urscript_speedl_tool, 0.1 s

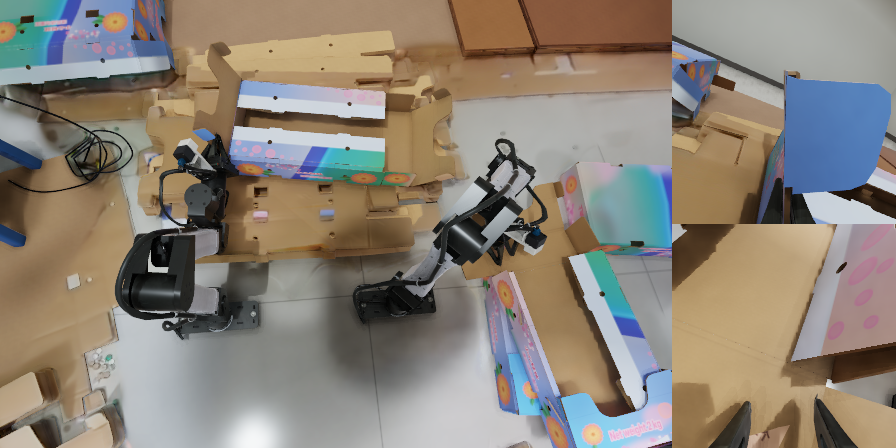R 444 891 265, 34 64 -69, -84 -13 -52, 43. L -266 785 518, -1 -16 99, 91 -41 -6, 3. Camera 1017, 3 93 36, 100 -3 0

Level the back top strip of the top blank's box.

speedl(in_tool([0.009, 0.010, 0.022, -0.07, 0.10, 0.00]), a=5) # right
rq_move(138) # right
speedl(in_tool([0.000, 0.000, 0.000, 0.00, 0.00, 0.00]), a=5) # left
rq_move(255) # left
